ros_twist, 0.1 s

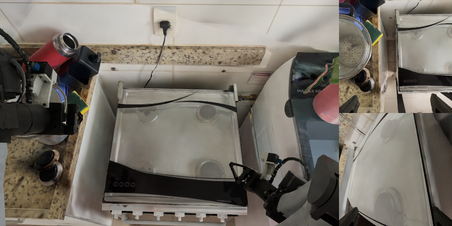R 260 -236 -31, 72 51 -47, -1 -67 -74, 93. L 279 267 301, 48 -2 -88, -1 -100 2, 93. Camera 35 -4 779, 48 2 -88, 3 -100 -1

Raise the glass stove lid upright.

right_twist: {linear: {x: -0.001, y: 0.038, z: 0.069}, angular: {x: 0.22, y: -0.31, z: 0.28}}
right_gripper: {position: 0.093}
left_twist: {linear: {x: 0.000, y: 0.000, z: 0.000}, angular: {x: 0.00, y: 0.00, z: 0.00}}
left_gripper: {position: 0.093}
